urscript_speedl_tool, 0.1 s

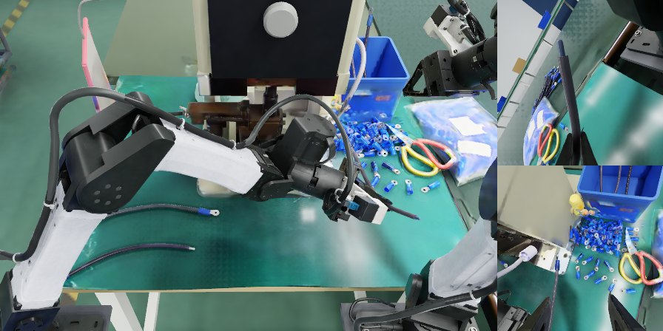R 309 449 586, -36 80 48, 92 22 32, 54. L 243 578 435, 93 32 -16, -35 75 -56, 6. Camera 708, 1 74 67, 100 -2 0

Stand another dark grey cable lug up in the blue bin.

speedl(in_tool([-0.074, -0.027, -0.033, 0.23, -0.14, -0.12]), a=5) # right
rq_move(106) # right
speedl(in_tool([-0.043, -0.008, 0.055, 0.23, -0.02, 0.62]), a=5) # left
rq_move(255) # left
